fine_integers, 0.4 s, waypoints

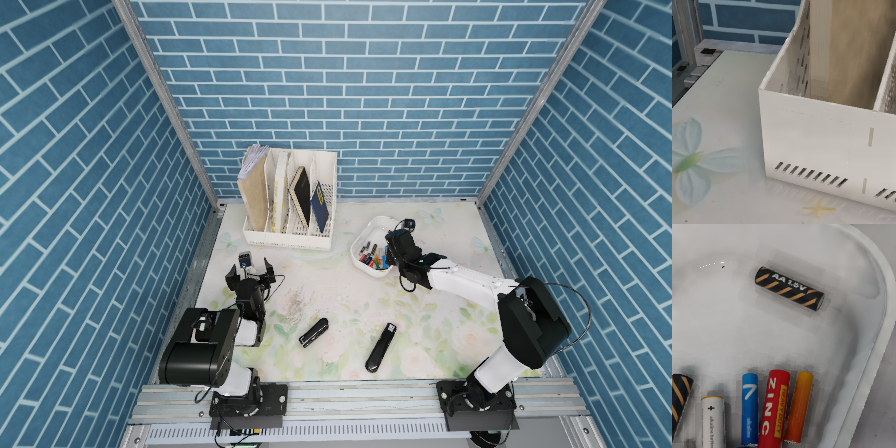R 406 -144 134, 77 -11 -63, -16 -99 -3, 23. L 356 341 126, 95 27 -18, 27 -96 -3, 91. Camera -111 85 895, 64 -2 -77, -2 -100 1
40580,-14388,13443,27913,-2517,13239,2253,35588,34109,12580,-22552,-2794,-18766,9080

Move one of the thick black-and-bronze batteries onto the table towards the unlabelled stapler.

41668,-6509,11514,28972,-5516,7348,2200,35588,34109,12582,-22551,-2794,-18767,9080
